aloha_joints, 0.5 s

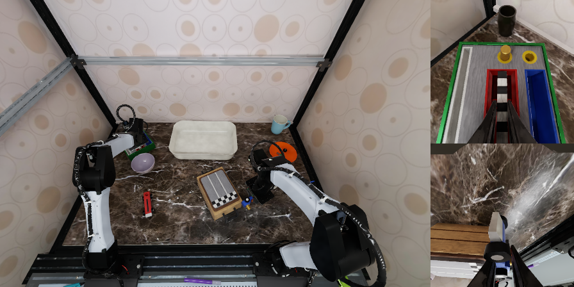R joints 17 83 57 -64 -6 76, 221 -221 97, -3 11 -99, -87 -50 -3, 23. L joints 1 134 99 -19 -25 -31, 573 379 44, 53 43 -73, 63 -77 1, 18. Camera -58 -53 795, 64 -2 -77, -1 -100 1
[0.014, 2.343, 1.734, -0.328, -0.443, -0.536, 0.19, 0.302, 1.444, 1.002, -1.124, -0.111, 1.325, 0.25]

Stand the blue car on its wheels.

[0.008, 2.316, 1.734, -0.365, -0.444, -0.540, 0.20, 0.386, 1.498, 1.292, -1.361, 0.008, 1.258, 0.00]
